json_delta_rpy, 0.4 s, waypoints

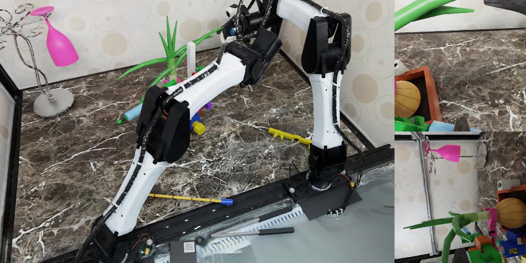R 481 -174 262, 16 97 -18, -3 -17 -98, 0. L 360 -133 215, 85 2 -53, -1 -100 -5, 0. Camera -237 166 730, 59 -21 -78, -34 -94 0

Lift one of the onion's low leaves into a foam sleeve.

{"right": {"position": {"x": 0.0, "y": 0.0, "z": 0.1}}, "left": {"position": {"x": -0.3, "y": 1.1, "z": 17.9}, "rotation": {"roll": -2.2, "pitch": -1.6, "yaw": 0.5}}}
